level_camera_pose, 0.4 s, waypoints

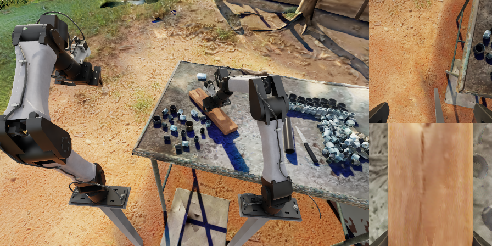R 139 721 751, -26 90 35, 87 6 50, 76. L -342 429 568, 2 88 47, 100 1 -6, 92. Camera 745, 0 75 66, 100 0 0
R535680438474590535587506550076 L415607392502588547600501494092

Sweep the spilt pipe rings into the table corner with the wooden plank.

R521680431471589534585507553050
